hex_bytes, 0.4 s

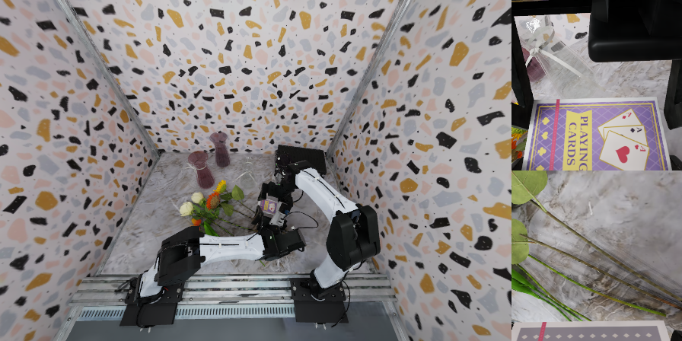R 77 636 363, -41 91 3, 91 42 -7, 98. L 66 650 320, -6 29 95, 90 42 -7, 88. Camera 793, 2 76 64, 100 -2 0

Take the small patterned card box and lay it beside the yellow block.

7EC80383080080080000F7F98018017FF8048082AF
